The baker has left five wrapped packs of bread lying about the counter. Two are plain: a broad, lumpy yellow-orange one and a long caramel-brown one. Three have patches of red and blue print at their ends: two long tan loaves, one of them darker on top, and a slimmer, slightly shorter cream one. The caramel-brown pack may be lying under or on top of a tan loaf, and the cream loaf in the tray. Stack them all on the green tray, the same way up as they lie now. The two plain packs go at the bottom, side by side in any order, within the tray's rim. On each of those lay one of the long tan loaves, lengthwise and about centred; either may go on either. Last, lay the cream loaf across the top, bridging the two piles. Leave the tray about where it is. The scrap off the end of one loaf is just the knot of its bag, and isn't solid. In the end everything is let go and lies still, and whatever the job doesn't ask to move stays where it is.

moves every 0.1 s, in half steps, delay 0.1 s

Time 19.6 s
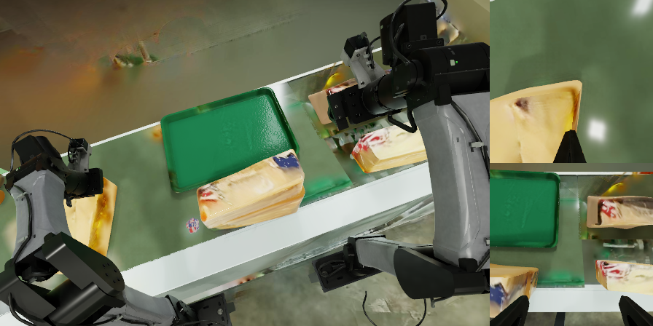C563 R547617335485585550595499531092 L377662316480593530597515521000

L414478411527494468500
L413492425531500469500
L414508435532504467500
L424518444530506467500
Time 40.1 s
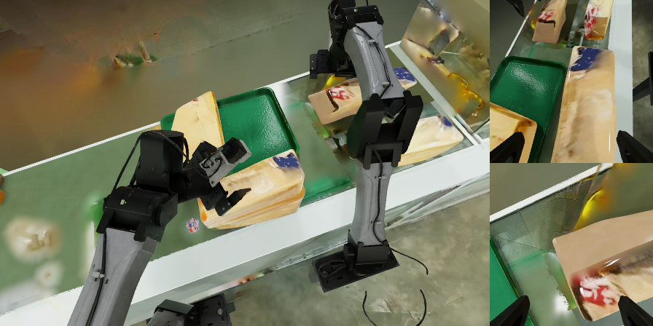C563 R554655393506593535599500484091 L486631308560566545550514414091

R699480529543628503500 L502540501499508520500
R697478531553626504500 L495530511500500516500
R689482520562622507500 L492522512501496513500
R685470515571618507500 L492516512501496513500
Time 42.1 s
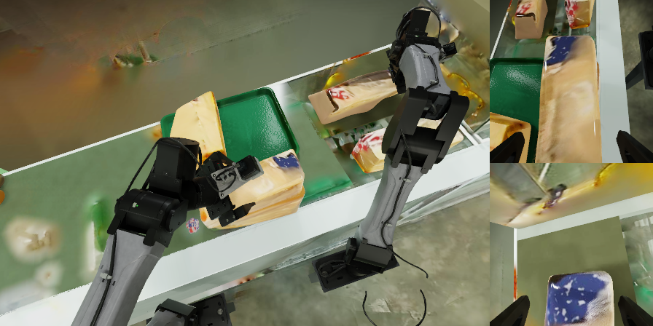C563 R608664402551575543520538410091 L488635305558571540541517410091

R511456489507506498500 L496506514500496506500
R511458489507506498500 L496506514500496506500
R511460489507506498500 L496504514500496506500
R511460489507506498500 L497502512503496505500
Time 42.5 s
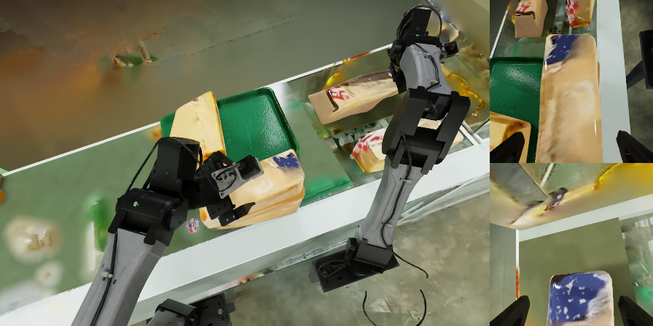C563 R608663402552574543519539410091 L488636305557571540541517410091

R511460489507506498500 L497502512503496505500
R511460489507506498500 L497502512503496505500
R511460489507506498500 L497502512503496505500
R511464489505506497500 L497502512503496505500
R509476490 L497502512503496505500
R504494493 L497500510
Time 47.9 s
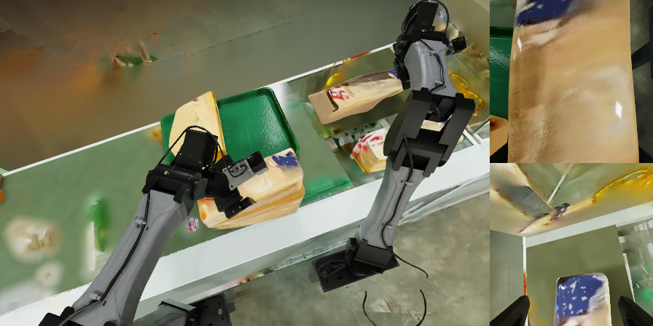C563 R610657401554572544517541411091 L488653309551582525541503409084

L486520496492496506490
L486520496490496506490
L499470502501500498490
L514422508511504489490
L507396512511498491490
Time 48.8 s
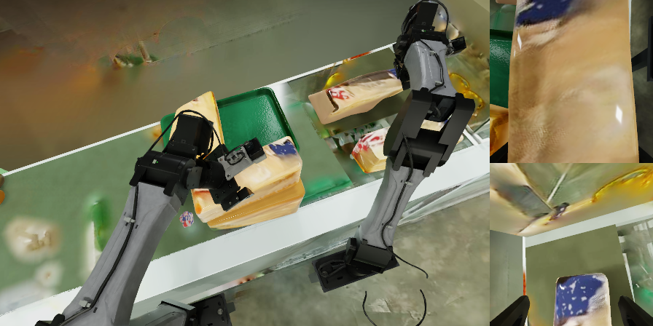C563 R610657401554572544517541411091 L486642312547583529547504412084

L447418587509432498490
L436422599511424497490
L431420608516418496490
L427420615520416495490
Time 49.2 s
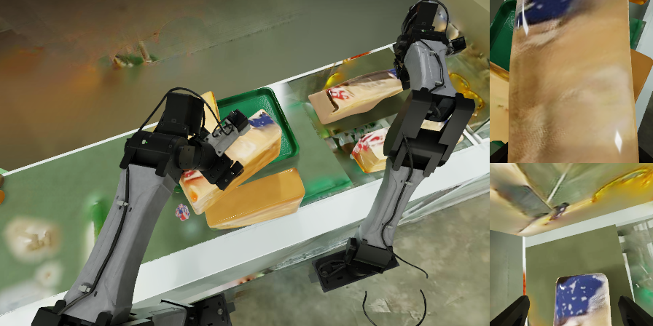C563 R610657401554572544517541411091 L477638324532587538572505430084

L426420621524416496490
L424430629526416495490
L420440636528416495490
L416446635532412496490
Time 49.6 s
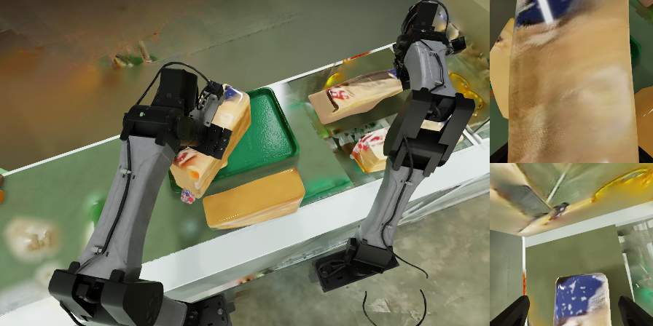C563 R610658401554572543517541410091 L464638342509588546594507468084

L414446634536410497490
L418434621544414497490
L423420608551420497490
L438418591552434498490
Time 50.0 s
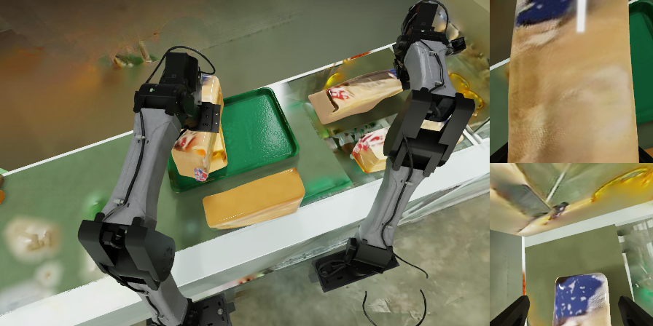C563 R610658401554572543517541410091 L454643355490588546599511501084

L449420588557446497490
L465434569550464499490
L477450556544476499490
L482452545537484502490
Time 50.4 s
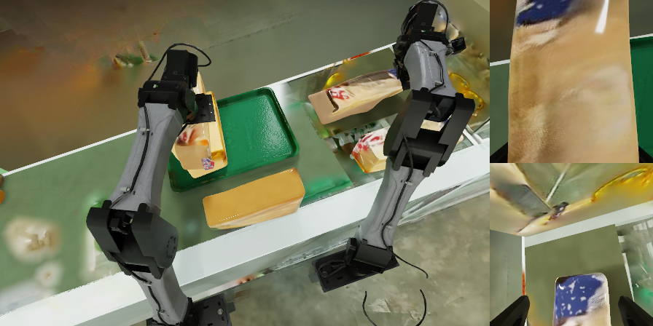C563 R610658401554572543517541410091 L448645361479585549597510523084

L485444539535488501490
L487424542537490502490
L486418544539490502490
L487420540537490502490
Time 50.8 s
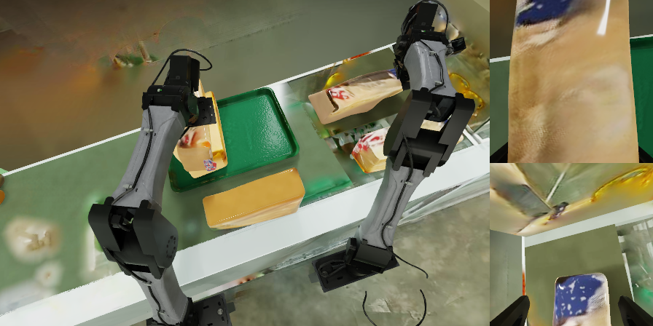C563 R610658401554572543517541410091 L447648361479585548596510525084

L487420540537490502490
L487420540537490502490
L487420540536490504490
L487420540536490504490
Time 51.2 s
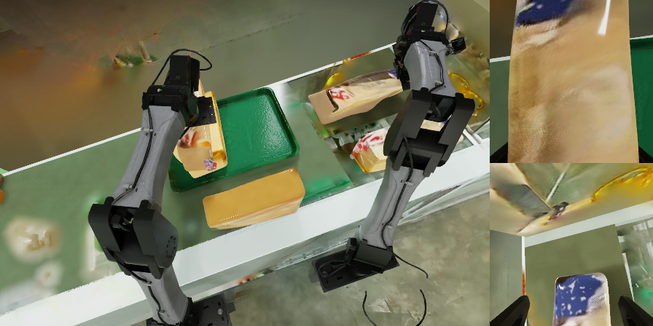C563 R610658401554572543517541410091 L447648361478585548596510526084

L487420540536492504490
L487420540537492502490
L489422541537492502490
L488422542534492503490
L488424544531492502490
L489424547531492502490
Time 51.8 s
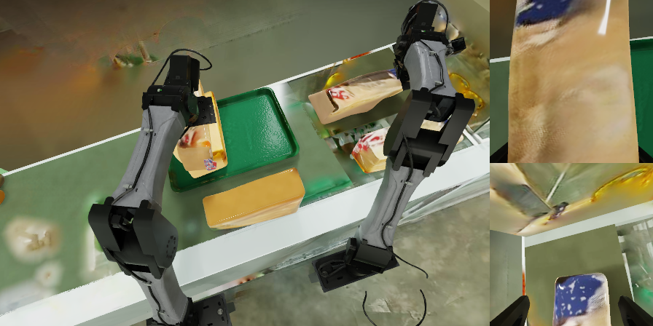C563 R610658401554572543517541410091 L447648361478585548596510526084

L489424549529492502490
L488422544529492502490
L489420541529492500490
L490420539529492500490
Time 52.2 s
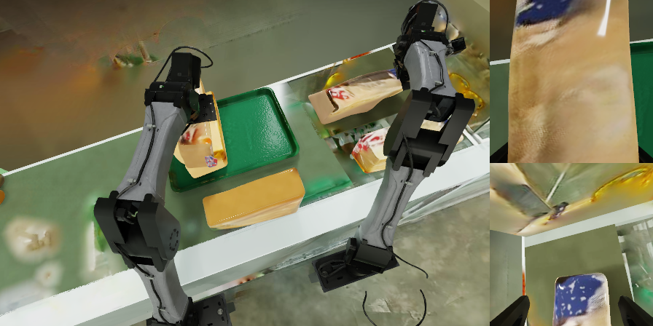C563 R610658401554572543517541410091 L447649364478585548596510526084

L490422539527492499490
L491426541529492500490
L493430542531492500490
L493428535533494501490
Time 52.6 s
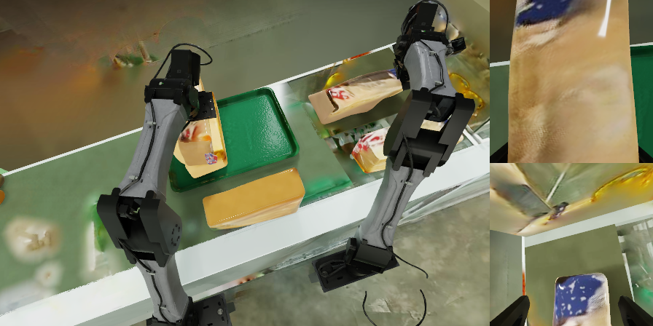C563 R610658401554572543517541410091 L447649366478585548596510527084

L493426535535494499490
L493432533533494501490
L493436533533494501490
L495450526525496500490
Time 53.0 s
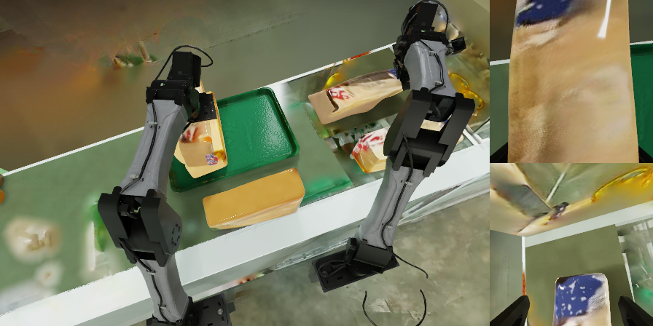C563 R610658401554572543517541410091 L447650366478585548596510527084

L496470514515498500490
L498484501506500500490
L500500492498500499490
L500500494
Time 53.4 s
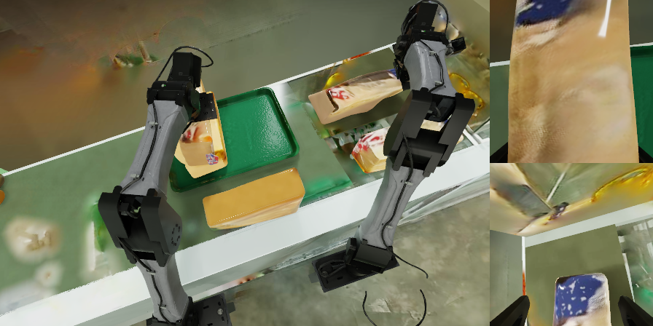C563 R610658401554572543517541410091 L447651367478585548596510527084

L500498494
L500498492
L500498494
L500498494
L500498492
L500498494
L500498494
L500498494
L500498494
L500498494
L500498494
L500498494
L500498494
L500498494
L500498494
L500496494
L500496494
L500496494
L500496494
L500496494
L500496494
L499496496
L501496496
L501496498
L501498498500500500514
L500500500500500500510
L500498500500500500509
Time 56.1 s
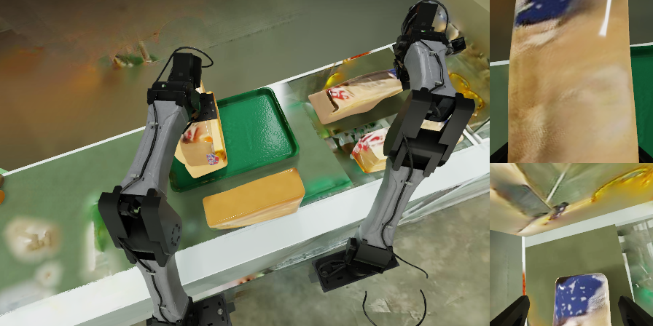C563 R610658401554572543517541410091 L447652365478586546596510527092

L501492504
L505472503508502500500
L510452503513502499500
L511432499519502499500
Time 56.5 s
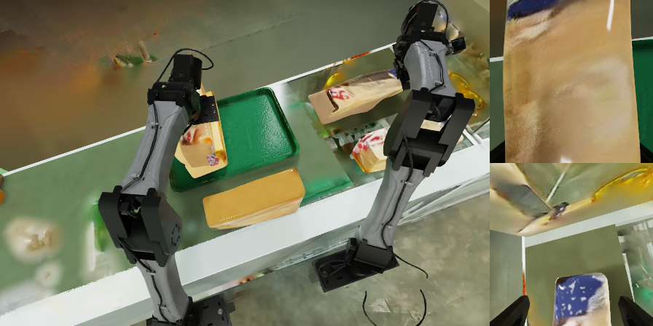C563 R610658401554572543517541410091 L447652365478586546596510527092

L513412497523504498500
L512396495528502497500
L513392497530504498500
L521398493527510499500
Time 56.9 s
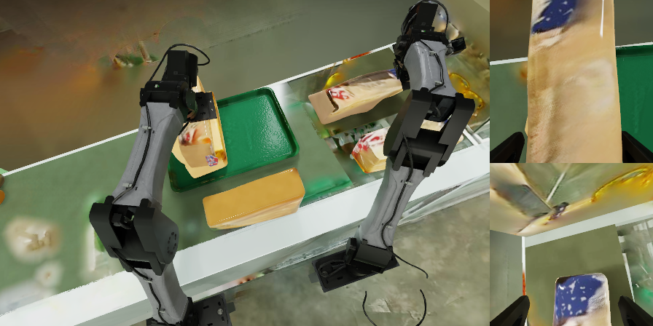C563 R610658401554572543517541410091 L447644363479584550596508527092

L529404491525516500500
L553426481516536502500
L574448472507556504500
L599470454502584507500
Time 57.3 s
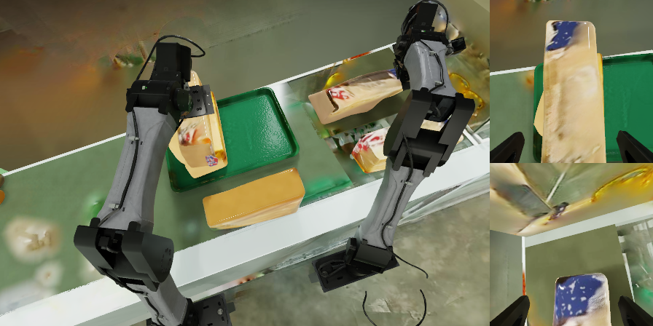C563 R610658401554572543517541410091 L449633359482580558598506521092

L619482443502604509500
L635486423510618509500
L646480411522626504500
L647490401534630499500
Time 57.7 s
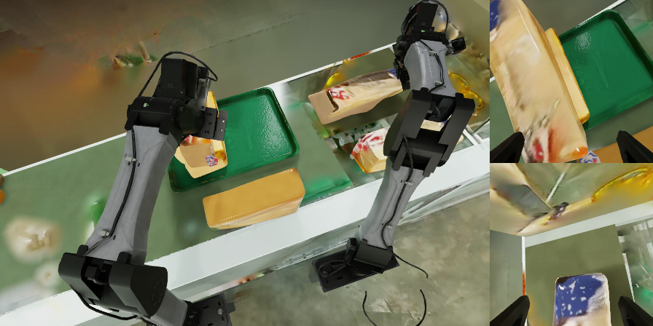C563 R610658401554572543517541410091 L463636345505585553597509476092

L646494405543630493500
L631512405549624488500
L619526404553620481500
L593540415547602478500
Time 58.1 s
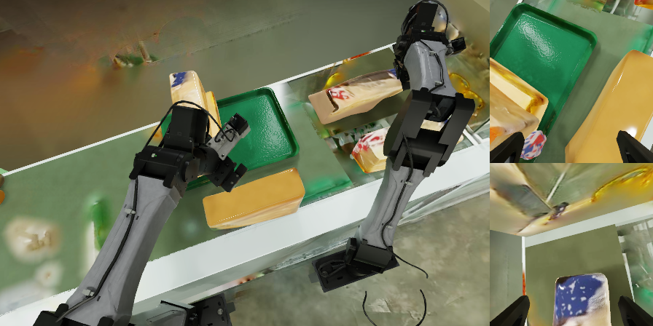C563 R610658401554572543517541410091 L480645322536582543568508427092

L578544428542584476500
L561530467530560479500
L551522495521542483500
L542492520523526485500
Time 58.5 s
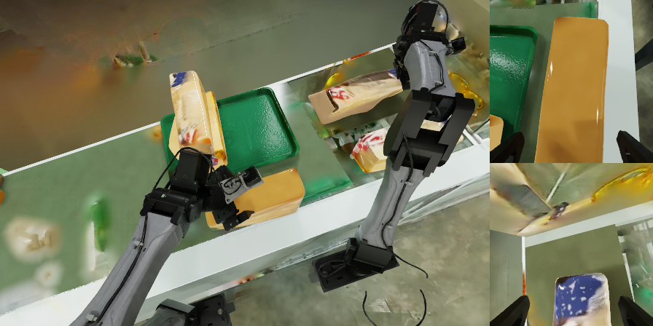C563 R610658401554572543517541410091 L487659306555578531540508409092

L537486524520518487500
L531484523516514488500
L530482520515514490500
L530484520513512489500
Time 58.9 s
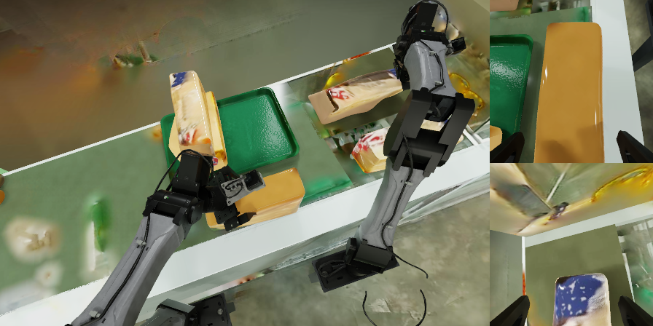C563 R610658401554572543517541410091 L488660306558576531536510407092

L528484520513512491500
L528484520513512491500
L528484520513512491500
L528484520511510491500
L528484520511510491500
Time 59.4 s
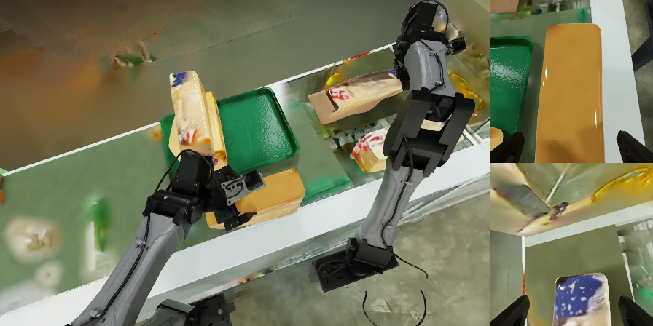C563 R610658401554572543517541410091 L488660306558576531535511407092

L528484520511510491500
L528484520511510491500
L528484520511510491500
L528484520511510491500
L524484519513510491500
L516482517512506493500
L510482515510504494500
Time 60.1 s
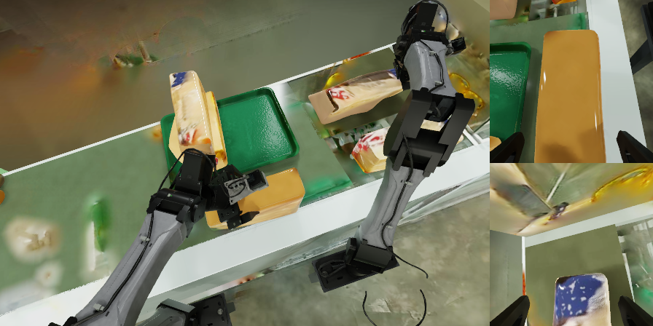C563 R610658401554572543517541410091 L491660307561574530533511406092

L506486510507502498500
L506490510505502497500
L504490509
L504490509
L504490509
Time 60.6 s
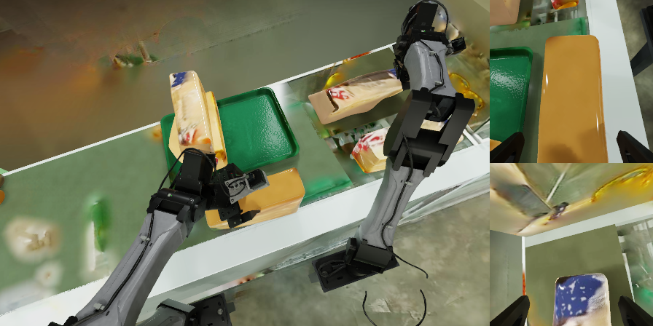C563 R610658401554572543517541410091 L491659307562573530532512406092

L504490509
L504490509
L504490509
L494500515502498501500
L487510519498494501500
L487512517498494501500
L490508516498496501500
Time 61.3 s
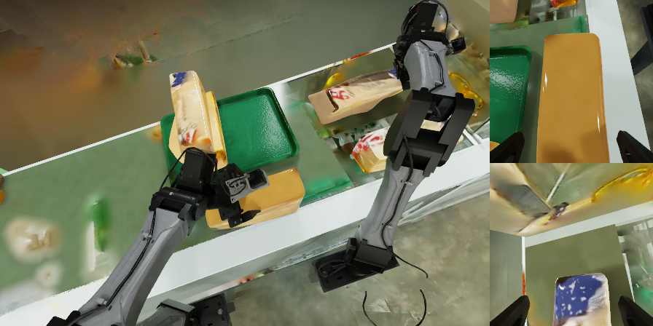C563 R610658401554572543517541410091 L491661308562573529532511406092

L490500514
L491498512
L492510512496496501500
L493526511491496502500
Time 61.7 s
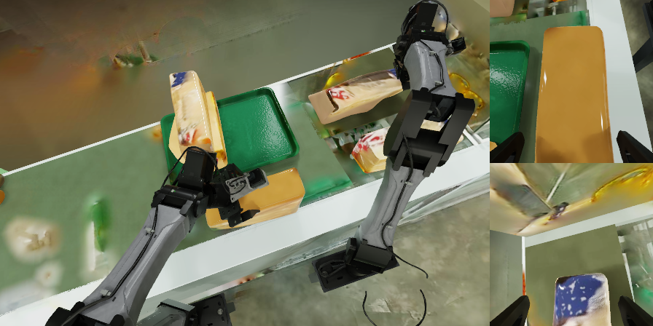C563 R610658401554572543517541410091 L491663308561574528532509406092

L493542511484496504500
L494548509482496504500
L492548506482496504500
L492546506482496504500
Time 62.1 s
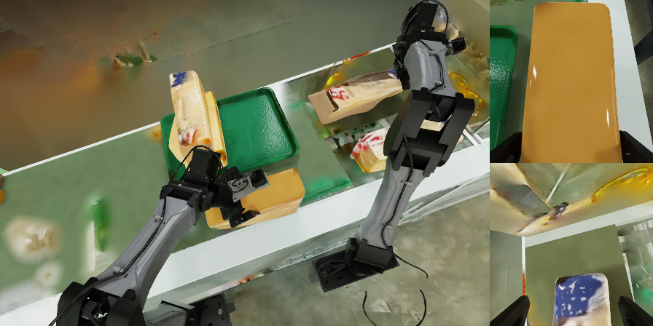C563 R610658401554572543517541410091 L491670308559578521532501405092

L492528506489496501500
L492512506494496500500
L490508506497496503460
L488508505497496503460
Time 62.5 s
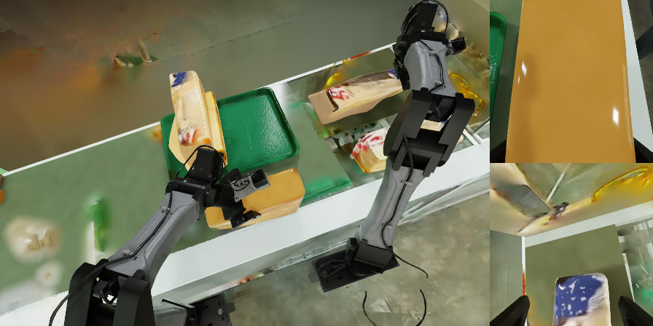C563 R610658401554572543517541410091 L491674308559579517532497405090

L488508505497496503460
L488508505497496503460
L484518498494496507460
L478528490489494511460
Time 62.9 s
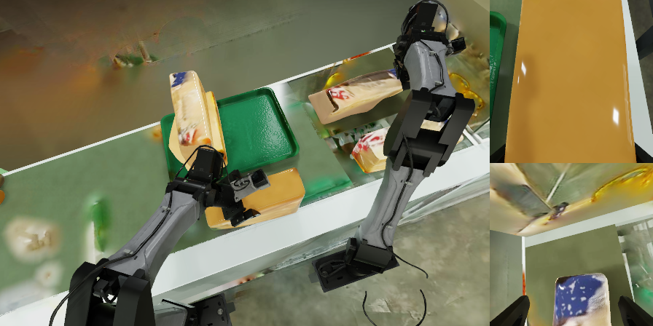C563 R610658401554572543517541410091 L491674308559579517532496405084

L478528490489494511490
L478526490489494511490
L478526490489494511490
L478526490489494511490
L478528490489494511490
L478528490489494511490
L478526490489494509490
L478526490489494509490
L496474499498500499490
L514420508509504490490
L510392517510494494490
L507370527511486499490
L508360548515468500490
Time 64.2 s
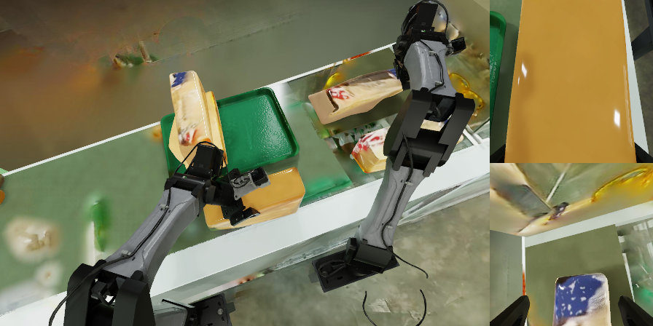C563 R610658401554572543517541410091 L491669309557580516534495406084

L513358558516456502490
L520362570515436498490
L524366581516422496490
L518370594517408492490
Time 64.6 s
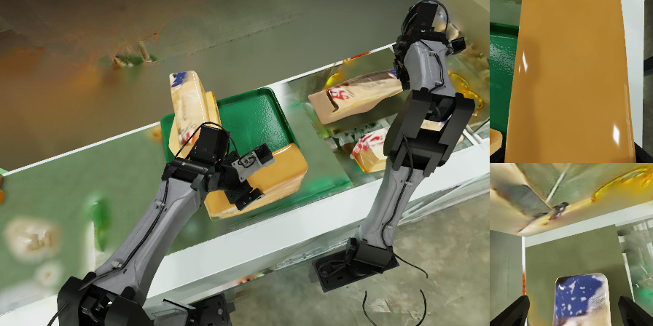C563 R610658401554572543517541410091 L493658317549583528550499413084

L511374605518400488490
L499390618516394486490
L490406628514390485490
L481420640516388486490
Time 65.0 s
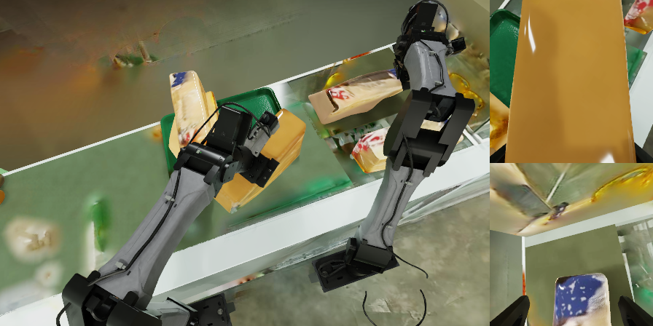C563 R610658401554572543517541410091 L497647331530583547584500446084

L478424649518388488490
L467430659525390490490
L457436665531392492490
L439444664541396493490
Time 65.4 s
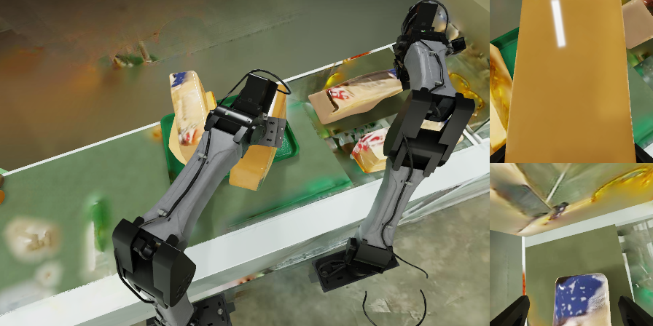C563 R610658401554572543517541410091 L497647351509584554599500484084

L425446662550398493490
L421456640552412493490
L417460623552424493490
L430466583541446494490
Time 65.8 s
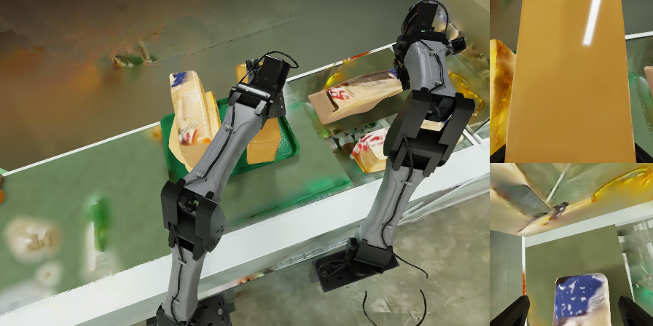C563 R610658401554572543517541410091 L492654372487579560597499522084

L450462563536462495490
L470436548536474495490
L480418544538480496490
L482414543538482498490
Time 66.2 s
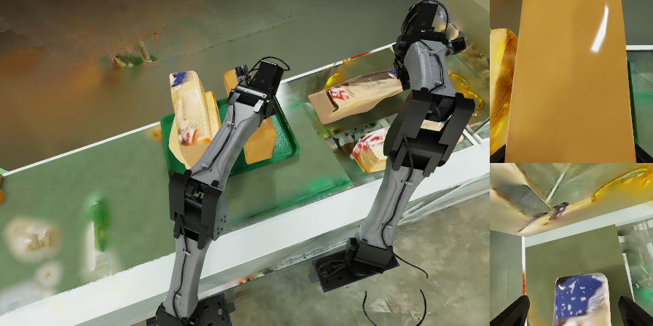C563 R610658401554572543517541410091 L487661376480579558594499534084

L481416540538484498490
L481416540537484500490
L481416540537484500490
L479418538535484499490
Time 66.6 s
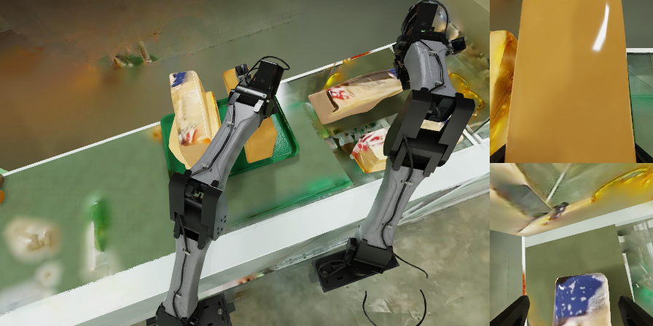C563 R610658401554572543517541410091 L487661377480579559594498535084

L480418536535484499490
L480418536535484499490
R488524505496496501500 L476424541535484499490
R476548512491494504500 L471430546536484497490
R472564513489494503500 L466442549534484497490
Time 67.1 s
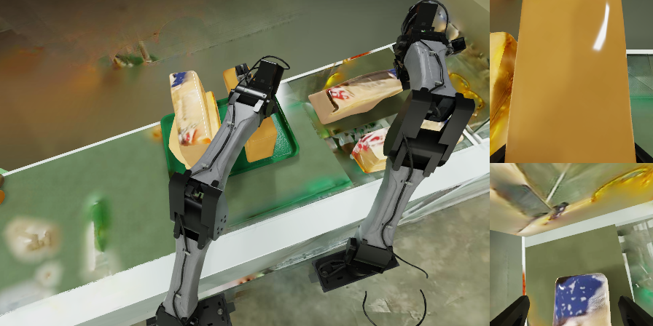C563 R610658401554572543517541410091 L487661377480578559594497535084

R472578513486494505500 L459454551532484496490
R463578515486492505500 L457458551532484496490
R458572516486490505500 L460460549530486496490
R455570515486490505500 L473452547532488496490
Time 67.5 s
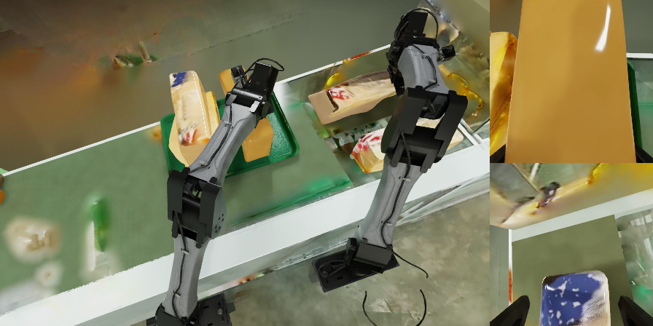C563 R608667402552576540518536408091 L484665379479578559593497537084

R453572514486490505500 L484442543532490496490
R464554511491492504500 L491440541534490497490
R473536507493494502500 L491442539534490497490
R481528503495496503460 L490450539532490496490
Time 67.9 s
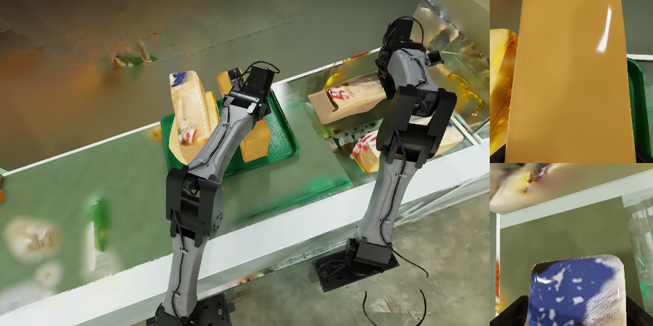C563 R604673403550578538520532407091 L482667380479578559592496538084

R481528503495496503460 L490446537532490498490
R481528503495496503460 L491444539532490496490
R481528503493496502460 L491448539532490498490
R484514504498496501460 L495468528521494498490
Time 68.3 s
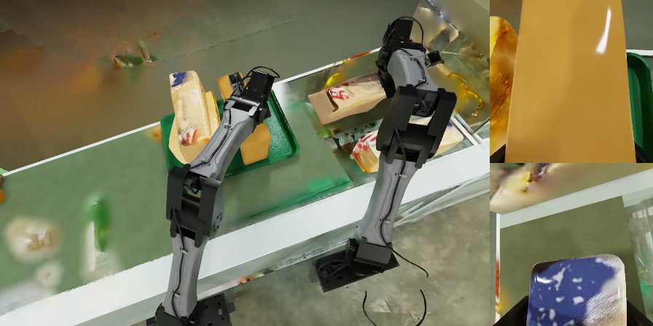C563 R604673403550578538520532407082 L482671380479578559592497538084

R487498503500496500460 L498488516511498499490
R487498503 L500504506504500499490
R487500503 L502514501498502499490
R487500503 L499510502
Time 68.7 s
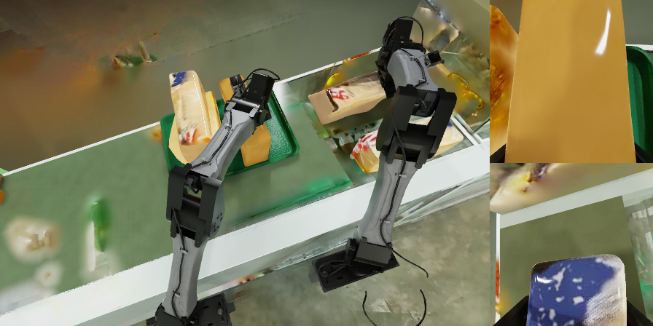C563 R604673403550578538520532407082 L483673379480579558593497537084

R487500503 L497504505
R487500503 L495504505
R487500503 L497504505
R489500503 L497504505
R489500503 L497504505
R489500503 L495504505
R489500503 L495504505
R489500503 L497504503
R489500503 L497504503
R489500501 L497504503
R489500501 L497504503
R489500501 L497504503
R489500501 L497504503
R489500501 L499502502502500501514
R489500501 L501500498500500500509
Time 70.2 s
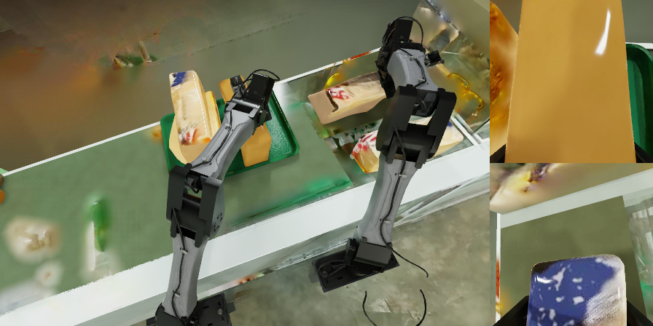C563 R604673403550578538520532408082 L483673379480579558593497537084

R489500501 L499498498500500500508
R489500501 L498494499
R489500501 L496474501504498499500
R489500501 L493454502507498498500
R496452507508500500490 L493432502512498495500
R501406513516500500490 L491410502516498494500
R488382515514492504490 L492388500521498493500
R476360518512484508490 L490366497523498492500
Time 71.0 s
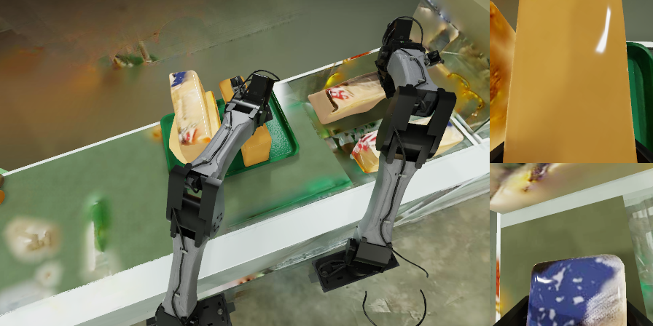C563 R603673403550578538520532407082 L483674379481579558593496536092

R447354527514466516490 L482338483521498506500
R420374528510452523490 L475316470520498520500
R388400515503436528490 L467302452513500535500
R362408510502424530490 L460302435506500547500
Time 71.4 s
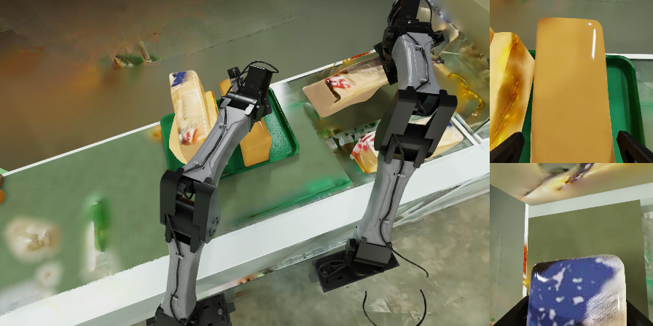C563 R597659406540580545532534412082 L482661378481576562594496535092

R339406504507422529490 L427330412499496535500
R326392499512422526490 L391358396494490521500
R318370490519426522490 L347396378491480502500
R315344487528428518490 L318422376495472488500
